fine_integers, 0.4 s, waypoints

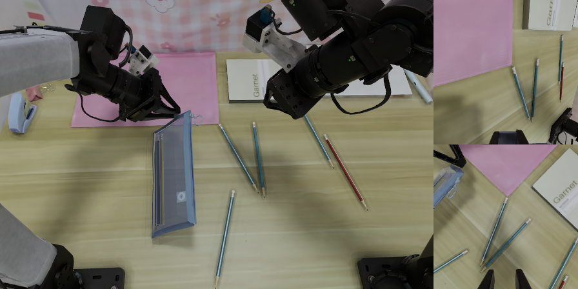R 262 -54 199, 33 34 -88, 69 -72 -2, 21. L 318 127 94, 8 -67 -74, 1 -74 67, 16. Camera -52 59 596, 50 -3 -87, -4 -100 1
26225,-5353,19879,-26598,-10676,-6604,2091,31828,12709,9439,24086,525,965,1616

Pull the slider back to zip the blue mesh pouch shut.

25263,-6278,19933,-26655,-11042,-6495,2190,32852,12518,6648,28351,-1407,77,0
